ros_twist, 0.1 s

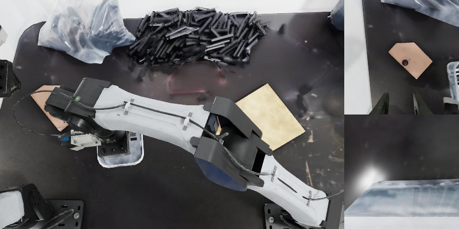R 169 132 26, 1 -3 -100, 99 15 0, 0. L 251 349 177, 32 0 -95, -1 -100 0, 34. Camera -31 -12 706, 38 3 -92, 2 -100 -2

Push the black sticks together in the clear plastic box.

right_twist: {linear: {x: 0.000, y: 0.001, z: 0.005}, angular: {x: 0.00, y: 0.00, z: 0.00}}
right_gripper: {position: 0.000}
left_twist: {linear: {x: 0.000, y: 0.000, z: 0.000}, angular: {x: 0.00, y: 0.00, z: 0.00}}
left_gripper: {position: 0.034}
